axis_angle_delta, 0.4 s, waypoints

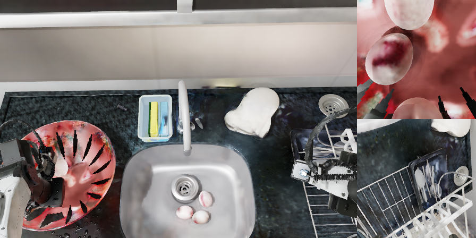R 276 -283 312, 47 -3 -88, 85 -26 46, 56. L 324 348 64, 15 0 -99, 5 -100 1, 39. Camera 77 19 912, 49 0 -87, -2 -100 -1

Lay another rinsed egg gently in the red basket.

right position: 0.0 0.0 0.0; rotation: 0.18 0.12 -0.98 0.1; gripper: 5.6
left position: 0.2 0.0 -2.8; rotation: -0.29 0.76 -0.58 1.2; gripper: 3.5
